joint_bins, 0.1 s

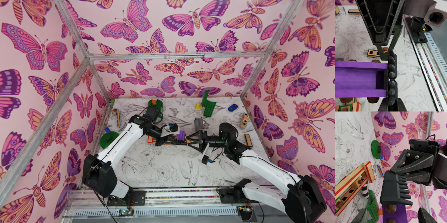R joints 29 64 36 10 -52 -101, 217 -38 233, 13 97 -19, 11 17 98, 58. L joints -27 87 76 -60 53 61, 218 40 227, -20 -81 -56, -98 18 9, 10. Camera -105 73 888, 62 0 -78, -2 -100 -1

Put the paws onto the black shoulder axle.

130 130 129 130 131 129 158 128 128 128 128 128 128 0
